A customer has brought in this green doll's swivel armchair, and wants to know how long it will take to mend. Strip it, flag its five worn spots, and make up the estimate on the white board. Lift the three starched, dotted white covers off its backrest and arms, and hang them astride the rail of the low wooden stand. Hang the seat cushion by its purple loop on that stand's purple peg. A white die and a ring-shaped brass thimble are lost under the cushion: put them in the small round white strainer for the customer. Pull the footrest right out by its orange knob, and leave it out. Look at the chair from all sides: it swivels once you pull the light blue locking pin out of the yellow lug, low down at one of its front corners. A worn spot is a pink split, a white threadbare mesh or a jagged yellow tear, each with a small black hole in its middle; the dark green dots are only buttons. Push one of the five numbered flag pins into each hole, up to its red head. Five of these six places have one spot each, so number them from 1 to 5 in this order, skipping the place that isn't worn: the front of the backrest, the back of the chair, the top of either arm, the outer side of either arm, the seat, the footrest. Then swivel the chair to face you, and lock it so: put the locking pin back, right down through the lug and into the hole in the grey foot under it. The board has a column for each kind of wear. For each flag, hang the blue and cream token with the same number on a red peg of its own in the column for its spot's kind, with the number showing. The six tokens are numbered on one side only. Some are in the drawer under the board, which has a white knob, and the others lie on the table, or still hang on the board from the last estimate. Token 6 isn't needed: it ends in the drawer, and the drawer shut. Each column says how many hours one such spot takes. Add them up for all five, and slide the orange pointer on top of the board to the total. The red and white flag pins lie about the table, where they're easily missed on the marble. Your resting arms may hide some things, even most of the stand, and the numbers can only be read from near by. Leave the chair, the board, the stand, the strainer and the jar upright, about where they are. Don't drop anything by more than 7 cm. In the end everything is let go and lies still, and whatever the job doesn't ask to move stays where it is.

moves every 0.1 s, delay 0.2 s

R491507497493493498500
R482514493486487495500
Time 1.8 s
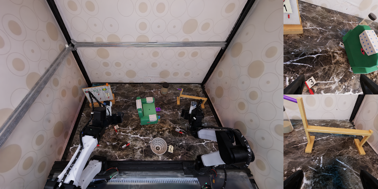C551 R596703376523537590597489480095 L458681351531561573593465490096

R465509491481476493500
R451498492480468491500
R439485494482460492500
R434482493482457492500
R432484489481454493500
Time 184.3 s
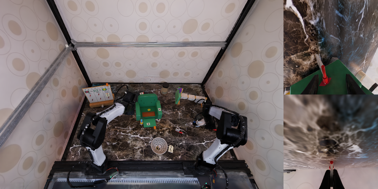C551 R636718345551585487525500597003 L482704378515586548505451587048

R496488489496502502497 L493496487496501502500
R491469489498504501497 L486486477494502504500
R487450492502505499497 L481475469494503504500
R476437500508506497497 L470479458489505507500
R466433504512506496497 L461491449483507510500
R460437503513507497497 L456506442477508509500
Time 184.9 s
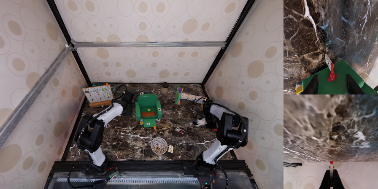C551 R633708344549586485528501596003 L476699372512589543507456589048

R460441500512508497497 L456515438473510507500
R460443501515509499497 L457516435473511502500
R459443504518510499497 L459515435474511497500
R453448509525511502497 L460513436476512492500
R448453515530512505497 L463512437477512489500
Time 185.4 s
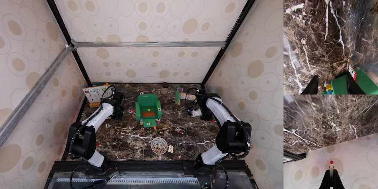C551 R616685350551586499531483594003 L457700355507598519513480597048

R441464520536514510497 L465511438480513485500
R437471525541515515497 L466510439483513482500
R433479527543516521497 L466509440487512478500
R431481530545516525497 L467508441490511476500
R429484531544515530497 L470508444494509475500
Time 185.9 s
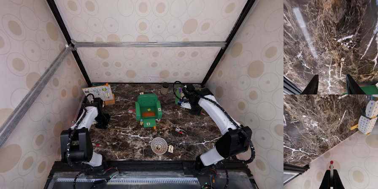C551 R592674356544586526541455579003 L436704336522598498514499599048

R427486530542514533497 L473509446496508475500
R426485531540512538497 L480510454497506477500
R424481532539511541497 L486508461498504479500
R423477532536510545497 L496505473500503483500
R420473532534508548497 L502502481500502486500
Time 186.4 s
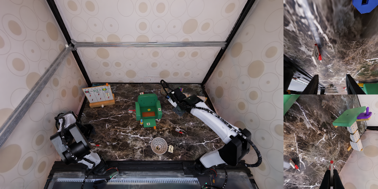C551 R564675363521579557565445552003 L417708319543590495509501600048

R421471530531506550497 L507500490500502490500
R422471528528504551497 L510498494499501491500
R428472526523503548497 L512497496498501492500
R433475524520501545497 L512497496498500493500
R441482522516500540497 L511497496498500493500
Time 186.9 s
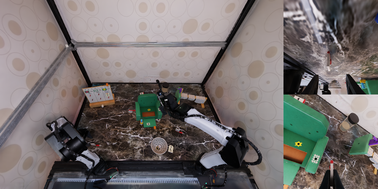C551 R537676370490564576588471537003 L415709315548587496510499599048

R448488519514499535497 L511497497498500493500
R459500516512500528497 L510497497499500494500
R467511513511500521497 L507498498499500496500
R479514508508500514497 L504498499
R486511506507500510497 L503500499
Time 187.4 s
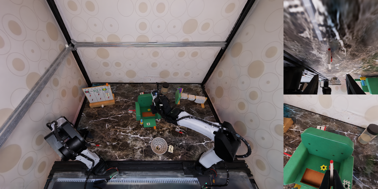C551 R521683375473553580593495535003 L417709315553585495510500599048

R491499505507500509497
R493493504507501508497
R493489504506501508497
R493487504506501507497
R494487504506501507497
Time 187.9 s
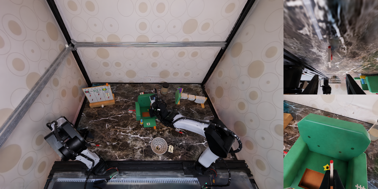C551 R520692374472553580593496536003 L417708315553584495510500600048

R494486504506501507497
R494486504506501507497
R494487504506501507497
R494488503506500506497
R496489503505500505497
R497490503504500503497
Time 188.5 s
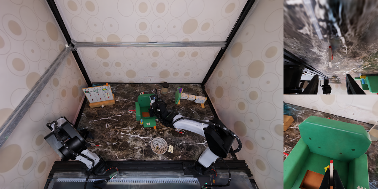C551 R519691375470551581593498536003 L418709314554584494510500600048

R499491503503501502497
R500494501
R501496501
R501497500
R502498500
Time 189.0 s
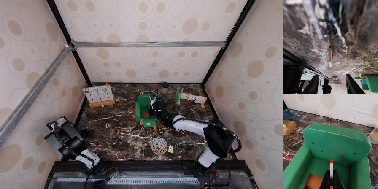C551 R517689375469547582593500536003 L418709314554584494510500600048

R501498500
R501498500
R501498500
hold
hold
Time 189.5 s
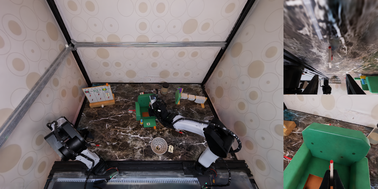C551 R518689376470547583594499535003 L417709314554584495510500600048

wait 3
R499502500
R499506500499499500497
R498509500
R498513499498499499497
R498513499
R497516499
R497518499
R497520499
R496523499497499498497
R496525499497499497497
R496523499497499497497
R497519500498499498497
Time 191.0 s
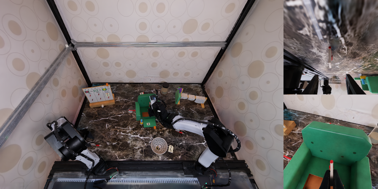C551 R517691375470548582594499535003 L417709314553584495510500600048

R498516500
R499515500
R499516500
R499516500
R499514499
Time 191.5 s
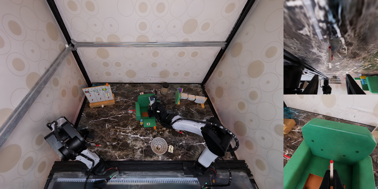C551 R517692375469548582594499535003 L417709314553584495510500600048

R499508499
R499502500
hold
hold
hold
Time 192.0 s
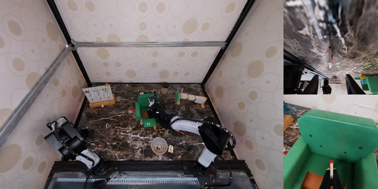C551 R517696375470550582594498535003 L417709314553584495510500600048

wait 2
R500502499
R500502499
R500503499
R500503499
R500502500
R500502500
R500502500
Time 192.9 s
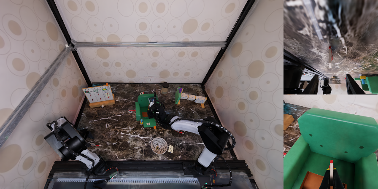C551 R517697375470550581593498536003 L417709314553584495510500600048

hold
R500502500
R500502500
R500503500
R500503500
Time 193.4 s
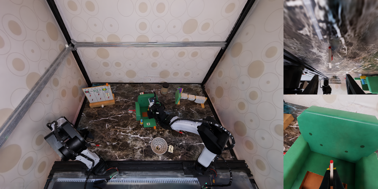C551 R517697375470550581593498536003 L417709314553584495510500600048

R500503500
R500503500
R500503500
R500502500
R500502500
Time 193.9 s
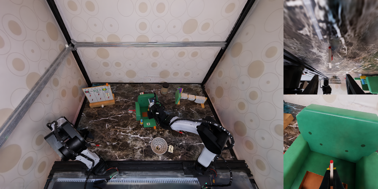C551 R517698375470550581593498536003 L417709314553584495510500600048

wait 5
R500501499
R501499498
R501500498
R501501498
R501502498
R501502498
R501502498
R501502498
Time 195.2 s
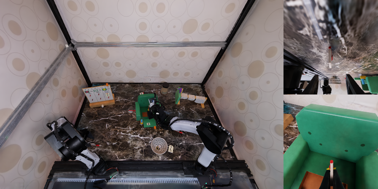C551 R517698375470549582593498535003 L417709314553584495510500600048

R501502498
R501502498
R501502498
R501502498
R501502498
R501502498
R501501498
R501499498
R501498498
R501497498
R501497498
R501497498
R501497498
R501497498
R500496499
R501496499
R500496499
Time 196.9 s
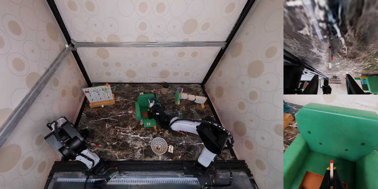C551 R517698375470549581593498536003 L417709314553584495510500600048

R500496499
R500498499
R500499499
R500501499
R500502499
R500503499
R500505499
R500506499
R500508499
R500509499
R500510499
R500511499
R500512499
R500512500
R500513500
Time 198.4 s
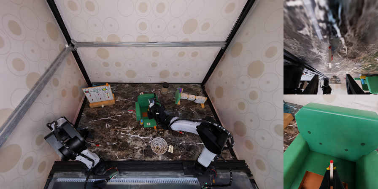C551 R517698375470549582593498536003 L417709314553584495510500600048

R500513500
R500512500
R500512500
R500512500
R500511500
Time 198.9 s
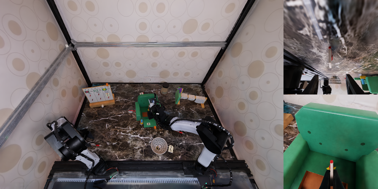C551 R517699375470549582593498536003 L417709314553584495510500600048

R500508500
R500504500
hold
hold
hold
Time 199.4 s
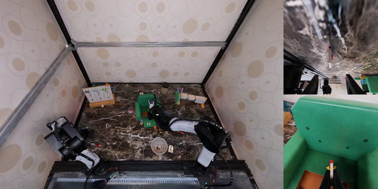C551 R517701375470549582593498535003 L417709314553584495510500600048

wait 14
R501501499499500500517
R501501499499500500517
R501501500499501500514
R500493502
R499488503503501503500
R499487503503501503500
R499487503503501503500
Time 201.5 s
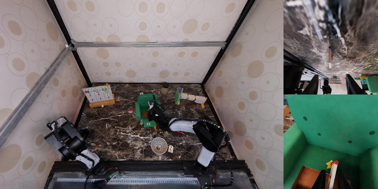C551 R517705374470553580593497536019 L417709314553584495510500600048

R499488503503501503500
R498488503503501502500
R499488503503501502500
R499488503503501502500
R499489503503501502500
R499493503
R499497502
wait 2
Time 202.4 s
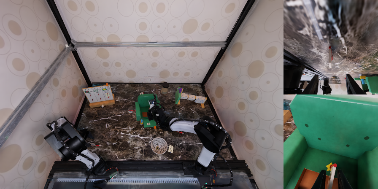C551 R517702375470550581593498535019 L417709314553584495510500600048

hold
hold
hold
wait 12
L500499500500500500480
L500499500500500500480
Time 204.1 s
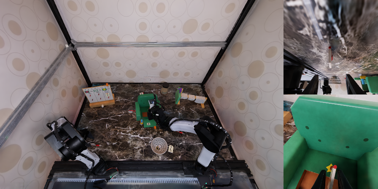C551 R517701375470550582594498535019 L417709314553584495510500600048

L500506500500499500490
L500512499
L499516499500498500500
L498517501
L497516502
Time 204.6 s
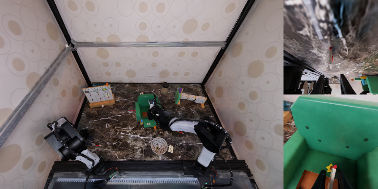C551 R517701375470550582594498535019 L418710314554584494510500600029

L497516502
L498516502
L498513502500498499500
L498513501
L498513501
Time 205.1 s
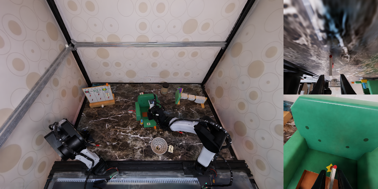C551 R517701375470550582594498535019 L418714314553585495510500600029

L499512501
L499510501
L499507501
L500506501
L500506501
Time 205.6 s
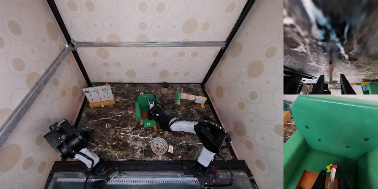C551 R517702375470550582594498535019 L417716314552585496509499600029

L501506501
L501504501
L501502501
hold
hold
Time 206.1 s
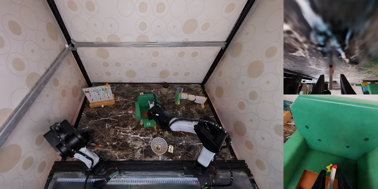C551 R517702375470550582594498535019 L417718314553584496509500600029

hold
hold
hold
L500500500500499500471
L500500500500500500471
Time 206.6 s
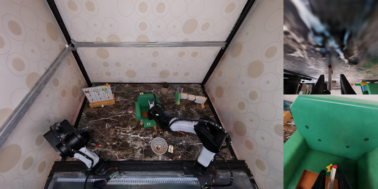C551 R517702375470550582594498535019 L418718314554584496508499600029

L500500500500500500490
hold
hold
hold
R504500495498500499500 L503493496497499499498
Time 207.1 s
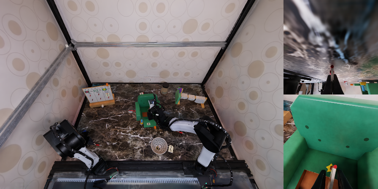C551 R517702375470550581594498535019 L418718314554584496507500600003

R507499490497501498500 L506485492494498497498
R513492477496501496500 L513472494489501502498
R518483465496500495500 L517460497486505508498
R533475460494499493500 L528462507485514520498
R546475461492498490500 L537470512484519527498
R561483470489498487500 L545478512485521532498
R568492475486497484500 L544481512488520534498
